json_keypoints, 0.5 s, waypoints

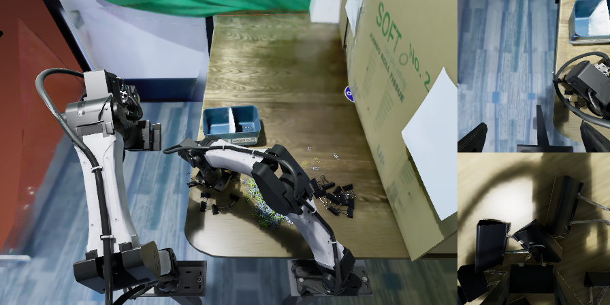R 302 103 15, 13 -9 -99, -48 -87 2, 40. L 267 280 321, 48 3 -88, 3 -100 -2, 92. Camera -149 42 866, 57 2 -82, 0 -100 -2
{"right": {"points": [287.2, 113.4, 134.0, 316.8, 128.8, 14.9, 287.7, 76.2, 16.1]}, "left": {"points": [209.6, 276.7, 426.4, 268.7, 224.2, 320.1, 265.1, 335.9, 321.8]}}

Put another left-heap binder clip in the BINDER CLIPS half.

{"right": {"points": [290.5, 106.9, 202.5, 325.7, 126.8, 88.2, 310.6, 95.1, 83.5]}, "left": {"points": [209.6, 276.6, 426.5, 268.7, 224.2, 320.3, 265.2, 335.9, 322.0]}}
